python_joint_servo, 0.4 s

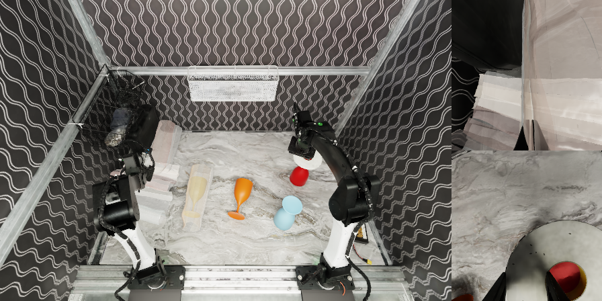R joints 11 113 109 -67 13 32, 450 -263 183, 35 -16 -92, -41 -91 0, 42. L joints 18 107 54 12 4 32, 454 448 62, 73 18 -66, -10 -93 -36, 2. Camera -120 56 908, 63 0 -78, 0 -100 0
right.servo_j([0.184, 1.968, 1.898, -1.161, 0.222, 0.551])
right.gripper.move(0.042)
left.servo_j([0.320, 1.868, 0.945, 0.215, 0.069, 0.558])
left.gripper.move(0.002)

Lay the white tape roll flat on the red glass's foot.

right.servo_j([0.187, 1.962, 1.885, -1.158, 0.235, 0.569])
right.gripper.move(0.000)
left.servo_j([0.322, 1.873, 0.939, 0.251, 0.083, 0.559])
left.gripper.move(0.000)
